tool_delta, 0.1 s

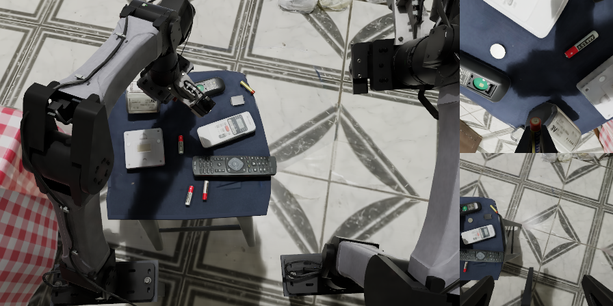R 227 504 330, -3 86 50, 100 -1 8, 92. L -140 737 417, -6 100 5, -60 1 -80, 9. Camera 814, -1 93 36, 100 1 0

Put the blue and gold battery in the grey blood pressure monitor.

L478511478495502472491
